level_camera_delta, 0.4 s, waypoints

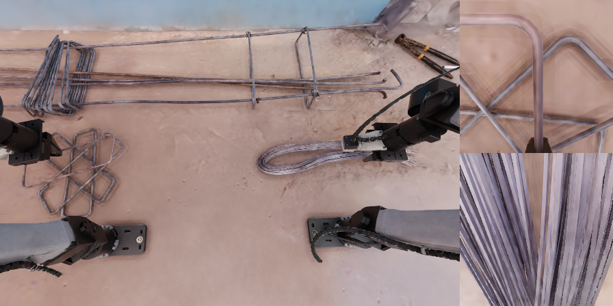R 410 547 168, -4 100 -2, 0 2 100, 45. L -446 522 151, 1 100 -1, -24 1 97, 5. Camera 567, 3 96 28, 100 -3 0

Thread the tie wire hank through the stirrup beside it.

R433483491501501534455 L567418500516544487495
